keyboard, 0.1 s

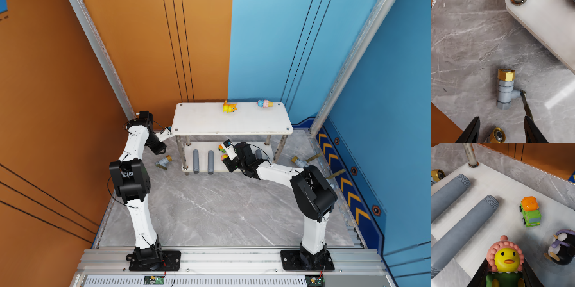R 48 785 560, -49 61 62, 78 1 62, 35. L -295 751 603, 9 96 28, 66 16 -73, 50. Camera 893, -1 76 65, 100 1 0

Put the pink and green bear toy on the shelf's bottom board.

R> a1 f3 w2 x35 L> a1 f4 w3 e1 j1 z9
